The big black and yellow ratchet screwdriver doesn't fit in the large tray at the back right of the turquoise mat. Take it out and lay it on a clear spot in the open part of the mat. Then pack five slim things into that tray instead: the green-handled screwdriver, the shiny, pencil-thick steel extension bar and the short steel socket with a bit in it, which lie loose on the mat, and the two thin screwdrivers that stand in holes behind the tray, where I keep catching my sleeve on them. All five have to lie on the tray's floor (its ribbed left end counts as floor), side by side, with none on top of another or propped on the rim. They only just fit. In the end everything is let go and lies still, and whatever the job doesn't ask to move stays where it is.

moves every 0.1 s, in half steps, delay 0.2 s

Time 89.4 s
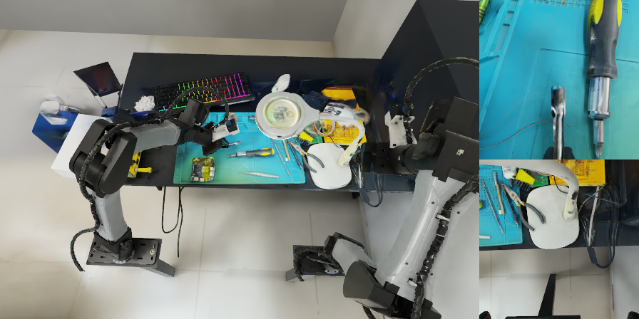C562 R584636326502589546600501494093 L494697373566573519520508402008

L581494562505514505500
L576494557505514505500
L567488552505514505500
L562484547505514505500
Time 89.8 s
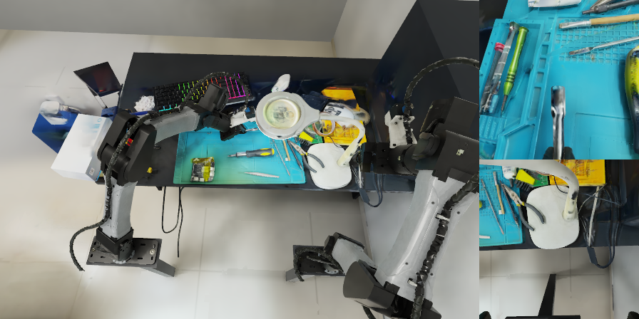C562 R584636326502589546600501494093 L509695386568571519514514402008

L555484540505512505500
L550488535503512506500
L539492525501510506500
L532496520501510506500
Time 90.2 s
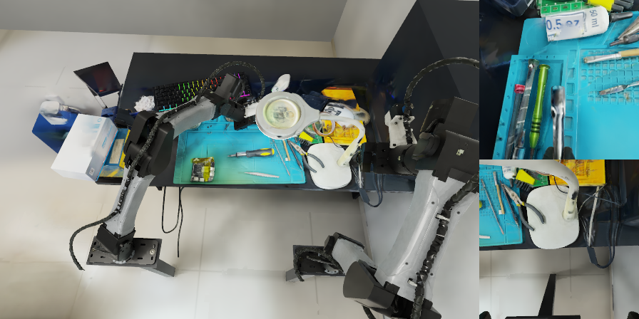C562 R584636326502589546600501494093 L520694395568571518508518402008

L520504510499508506500
L513508506497508507500
L506512499495506505500
L501512496495504505500
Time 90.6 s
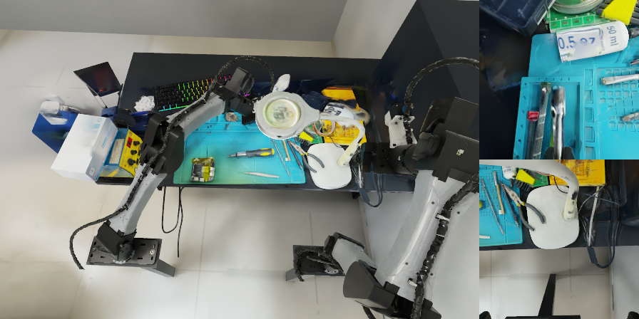C562 R584636326502589546600501494093 L527695400567572517504519402008

L498506492496504503500
L499494496
L502484500
L504482499
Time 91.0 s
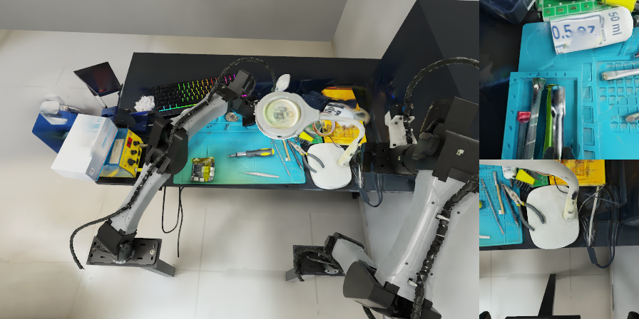C562 R584636326502589546600501494093 L527699400565575514503516401008

L504482499
L504482499
L504484501
L502488500
L502496498
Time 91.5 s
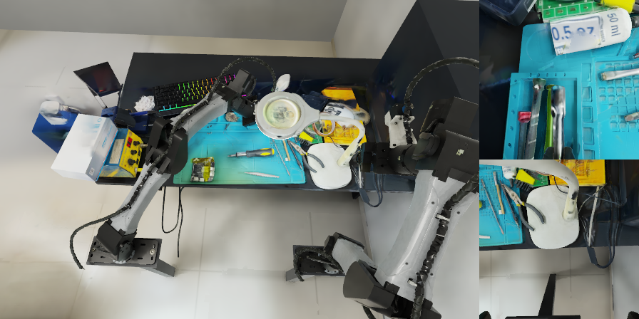C562 R584636326502589546600501494093 L527698400565574514503517401008

hold
hold
hold
hold
hold
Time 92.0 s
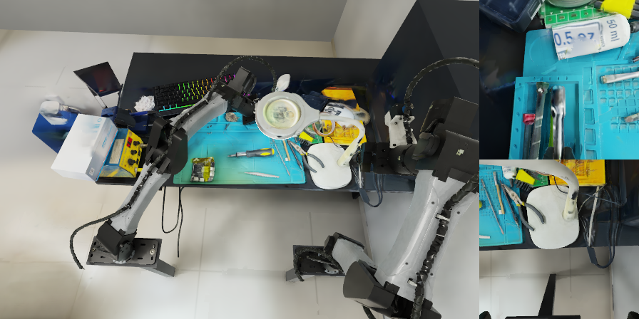C562 R584636326502589546600501494093 L527697400566574514502518402008

hold
L499514496498500502500
L501524494496500503500
L503530493496500503500
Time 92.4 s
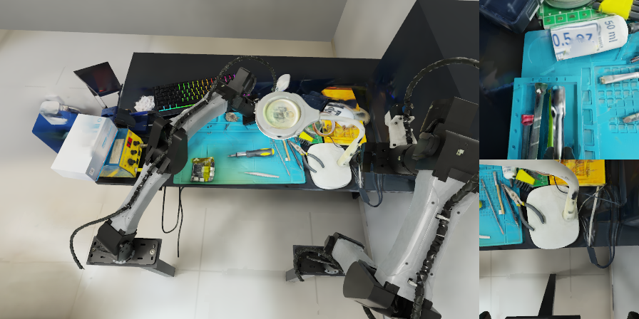C562 R584636326502589546600501494093 L527697400566574514502517401008

L503532493496500503500
L504528497
L504520501
L503512506
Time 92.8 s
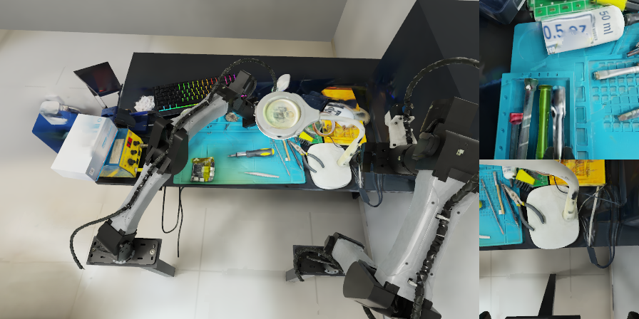C562 R584636326502589546600501494093 L527700398565575512501515401008

L505504505
L505502505
L505502505
L503502506
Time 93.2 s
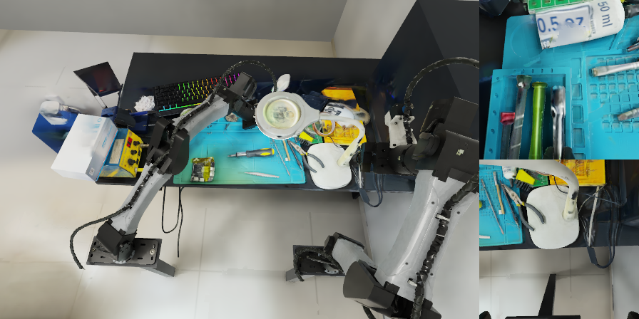C562 R584636326502589546600501494093 L527702398564576511501514401008

L503504504
L500504502500498500514
L500502502500498502507
L500502500
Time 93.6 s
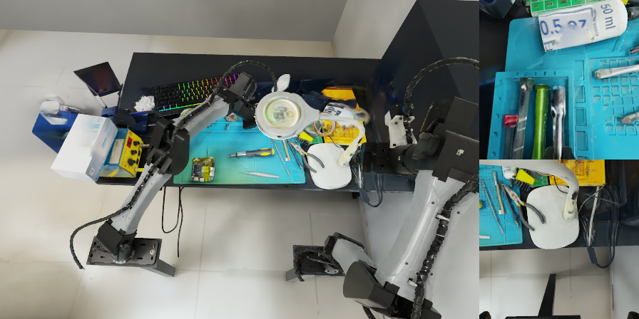C562 R584636326502589546600501494093 L527702398565575512501515401010

hold
L498486502502498500500
L499468504504498497500
L499454506506498497500
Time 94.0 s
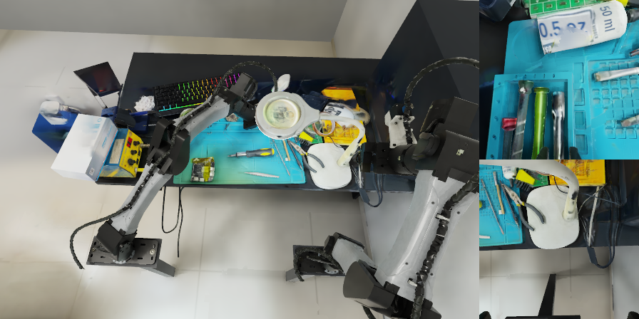C562 R584636326502589546600501494093 L528702398565575512501515401016

L500438508509498494500
L500426508511498494500
L500416508513498491500
L500400508515498491500
L498386511516496489500
L485390509512490490513
L471402508507482493513
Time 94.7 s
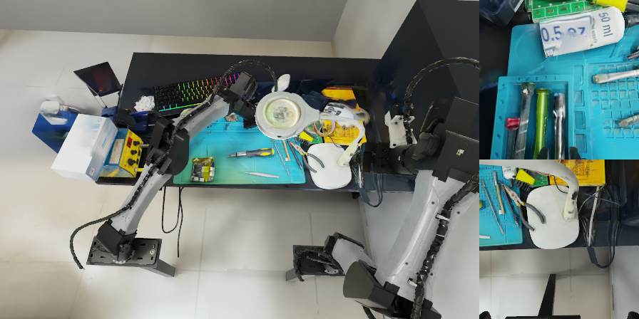C562 R584636326502589546600501494093 L528700398566574513501516401016

L448422506499470494529
L434434506493460495522
L418448509489450496522
L406450520487442496511
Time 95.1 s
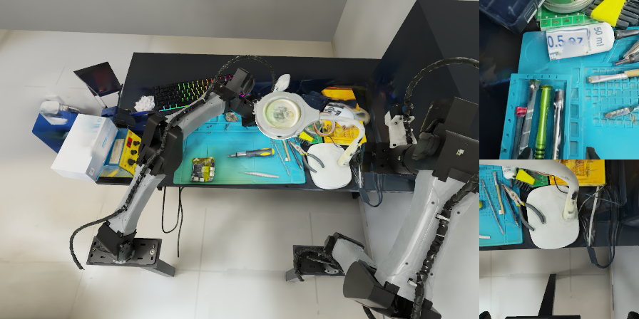C562 R584636326502589546600501494093 L525694395565574515508513401043

L411454525489442498506
L419456526491446498500
L441458523495458497500
L455460519499468496500
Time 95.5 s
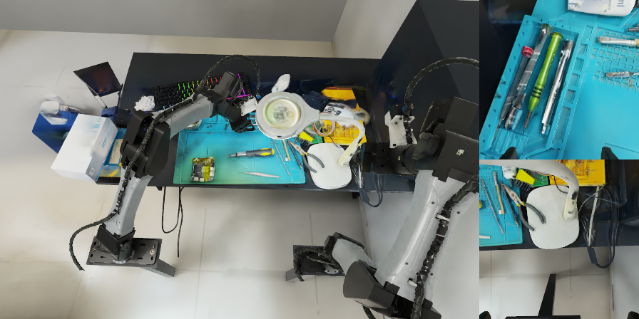C562 R584636326502589546600501494093 L512695394558579521532502405059

L471456518503480495500
L479452516507486497500
L485448517509492496500
L485448517509494496500
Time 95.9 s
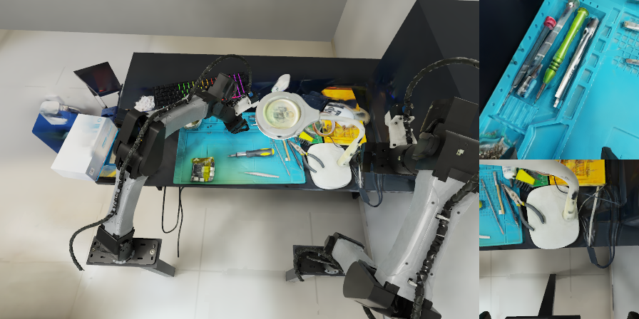C562 R584636326502589546600501494093 L507697394554581524544498410059

L487448515509494496500
L487446515509494496500
L488452514509496496500
L492468510506498497500
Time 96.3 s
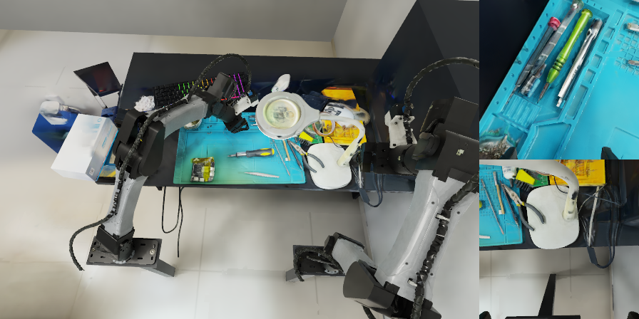C562 R584636326502589546600501494093 L506695395554580526546498411059

L494492503
L498508500
L502510498
L502510498
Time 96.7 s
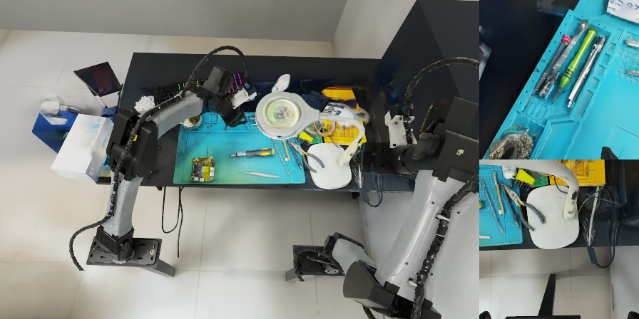C562 R584636326502589546600501494093 L505689397555578530547501412059

L502510498
L502510498
L502510498
L502510498
L502510498
L502510498
L502510498
L502508498
L502508498
L502506498
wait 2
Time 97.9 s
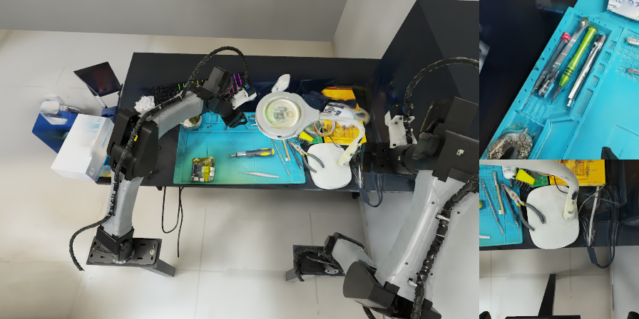C562 R584636326502589546600501494093 L505690397555578530547500412059

hold
hold
hold
hold
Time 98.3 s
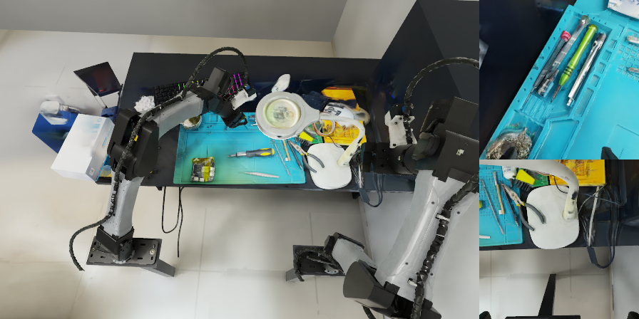C562 R584636326502589546600501494093 L505690397554579529547500412059

done
